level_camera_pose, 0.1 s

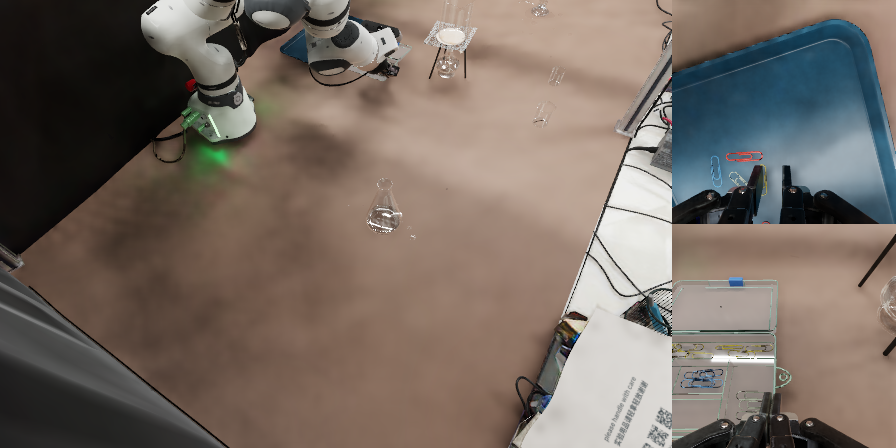R 101 876 1174, 35 76 54, 84 0 -54, 3. L -121 874 1371, 1 100 2, -56 -1 83, 20. Camera 900, -6 82 56, 100 7 0
R525719543535576554584500446003 L470718593501600502444499583020

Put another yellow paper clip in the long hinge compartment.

R525719543535576554584500446000 L470718592500600500441500581020
